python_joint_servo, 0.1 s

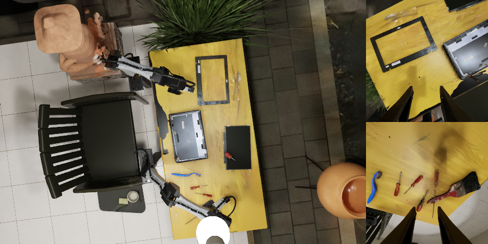R joints -36 129 127 -87 0 -64, 355 -547 132, 1 -1 -100, 46 -89 2, 41. L joints -27 76 67 -54 0 0, 283 142 182, 41 -21 -89, -45 -89 0, 50. Camera 310 -41 1994, -3 0 -100, 99 -13 -3
right.servo_j([-0.632, 2.259, 2.223, -1.516, 0.000, -1.110])
right.gripper.move(0.041)
left.servo_j([-0.476, 1.322, 1.174, -0.944, -0.002, -0.002])
left.gripper.move(0.050)

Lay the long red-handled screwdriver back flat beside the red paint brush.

right.servo_j([-0.638, 2.225, 2.214, -1.500, 0.005, -1.107])
right.gripper.move(0.042)
left.gripper.move(0.051)
